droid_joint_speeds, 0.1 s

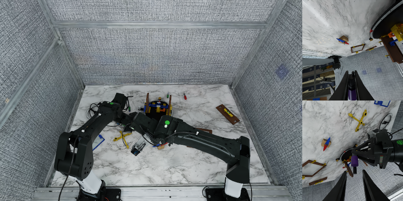R joints 67 107 107 -64 26 -82, 240 71 229, 56 18 -81, 46 74 49, 35. L joints -15 95 71 -54 48 -91, 287 97 158, -5 -75 -66, 95 -24 21, 15. Camera -119 60 885, 63 0 -78, -1 -100 0

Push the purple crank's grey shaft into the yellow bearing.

[0.00, 0.00, -0.03, 0.01, 0.00, 0.00, 0.65, -0.02, -0.05, -0.05, -0.02, -0.01, -0.22, 1.00]
